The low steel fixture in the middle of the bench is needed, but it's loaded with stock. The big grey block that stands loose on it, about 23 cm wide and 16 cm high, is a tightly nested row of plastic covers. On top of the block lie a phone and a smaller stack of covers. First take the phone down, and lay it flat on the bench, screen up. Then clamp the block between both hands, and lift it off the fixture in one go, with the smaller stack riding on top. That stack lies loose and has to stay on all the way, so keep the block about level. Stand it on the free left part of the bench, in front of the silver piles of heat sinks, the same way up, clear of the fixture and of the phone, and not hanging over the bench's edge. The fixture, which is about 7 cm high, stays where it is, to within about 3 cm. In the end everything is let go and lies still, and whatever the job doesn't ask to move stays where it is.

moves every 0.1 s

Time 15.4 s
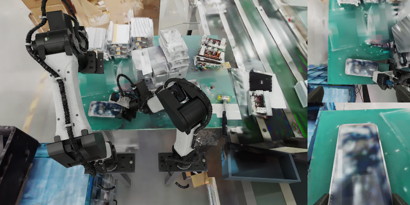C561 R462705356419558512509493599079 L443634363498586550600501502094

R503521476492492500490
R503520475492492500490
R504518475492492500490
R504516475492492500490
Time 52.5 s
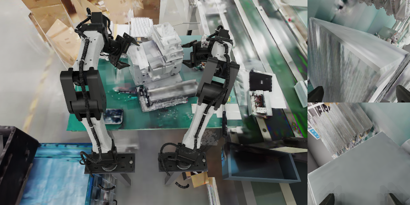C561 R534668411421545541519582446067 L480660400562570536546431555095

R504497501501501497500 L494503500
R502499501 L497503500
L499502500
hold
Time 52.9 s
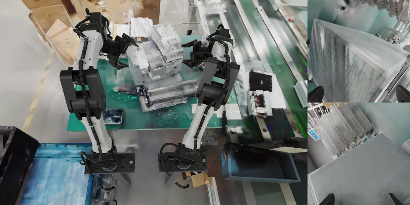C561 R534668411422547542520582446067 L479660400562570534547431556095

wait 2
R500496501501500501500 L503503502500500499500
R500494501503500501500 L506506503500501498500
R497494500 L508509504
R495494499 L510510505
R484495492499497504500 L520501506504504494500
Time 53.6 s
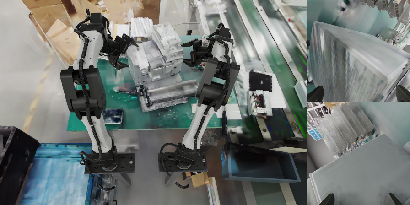C561 R534667411423547543521583448067 L480661401562570535547431555095

R474498486495494508500 L531493506507507490500
R458496477492489513500 L547477504510512482500
R444492468488485518500 L557462502513516477500
R433481460487481524500 L569446497517522471500
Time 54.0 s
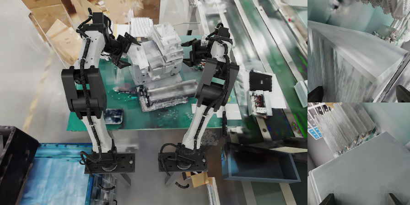C561 R533666411423546543522583449067 L482660402565568535547428551095

R420470452486478530500 L582430493521527464500
R417459451488476534500 L584425489521529463500
R415448449491474537500 L587418487522530461500
R415440449493473538500 L587415485522530461500
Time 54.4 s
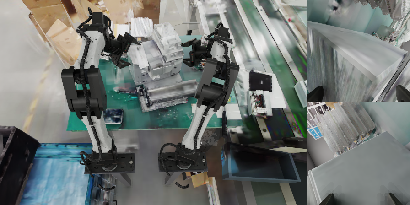C561 R533666411423546543522583449067 L482660402565567536547428551095

R415431448496472540500 L587413484522530460500
R415428448496472540500 L586410484522530460500
R415425448496472540500 L586407483521530461500
R416422447496473539500 L587405483522531461500
R416419447496473539500 L587402482522531461500
R418420445496473539500 L588403481522531461500
R419422444497473539500 L588404480523531461500
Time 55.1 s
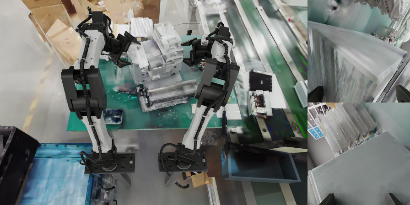C561 R533665411423546543522584450067 L482659402565567536547428551095

R421424442496474539500 L589406477522531461500
R423426441496475539500 L590406475522531461500
R425427440496475539500 L591407472522532461500
R427430439495476540500 L592407469522532461500
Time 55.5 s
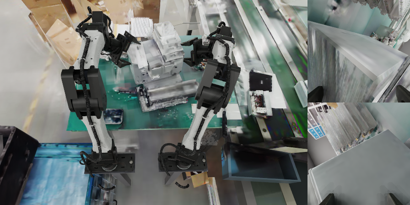C561 R534663409423547544522584450067 L482659402565567536547428551095

R429434440495477540500 L593407467522532461500
R430436441495478540500 L594407464522533461500
R431436443495478540500 L595405462522533461500
R431436446496478540500 L595404460522533461500
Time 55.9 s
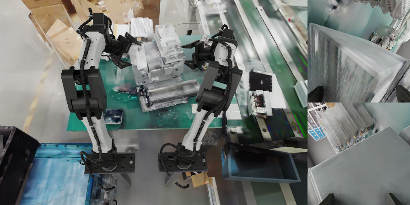C561 R535663405424547544521583449067 L483660402565567536547427550095

R431436448497478540500 L594403460522533461500
R431438449497479539500 L593403460521533461500
R430441452496479539500 L592406462521533461500
R430445454497478539500 L591409463521532461500
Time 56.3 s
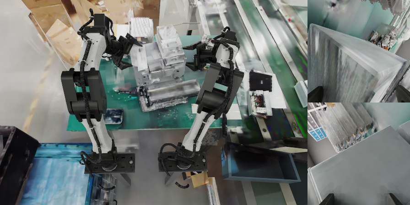C561 R536662402424547545521583449067 L484660400565567536547427549095

R429449457497478539500 L591412464521532461500
R428452458496478539500 L591413464520533461500
R428457459493479538500 L591414465519533461500
R428462460492480537500 L590417465518533462500
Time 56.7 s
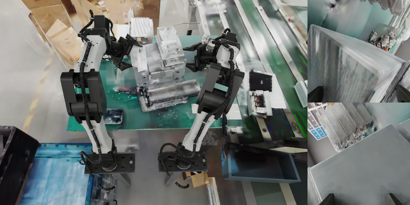C561 R537663401423545545520584449067 L484661400565566538547426548095

R429470460489481534500 L590420466517533462500
R429478459486482532500 L590422466517532463500
R438485466486484525500 L580437470513527468500
R448494471487487519500 L569451475509523473500
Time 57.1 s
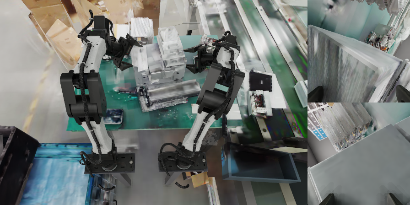C561 R537664401422544545517584448067 L484660400565565539547425546095

R463499481490491513500 L553470477503516481500
R479506490493495507500 L536489479498509489500
R490506497497498503500 L523498478494505495500
R501506503501500500500 L510508476489500501500
